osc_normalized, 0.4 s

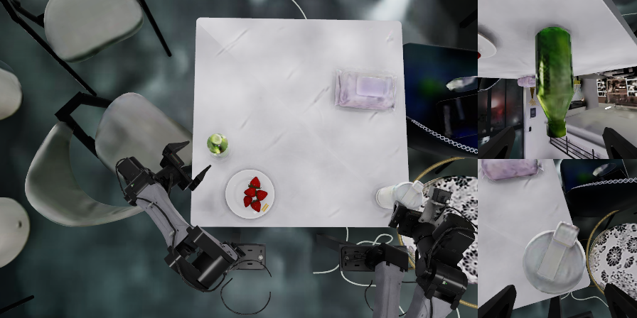R 155 -268 192, 58 -17 -80, -25 -97 2, 91. L 297 325 140, 60 -61 -52, 73 68 6, 91. Camera 155 191 1136, 14 1 -99, 1 -100 -1

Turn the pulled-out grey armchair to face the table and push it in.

[-0.081, 0.019, 0.169, -0.002, -0.009, 0.004, -1.00, -0.160, 0.244, -0.088, 0.338, 0.084, -0.020, -1.00]
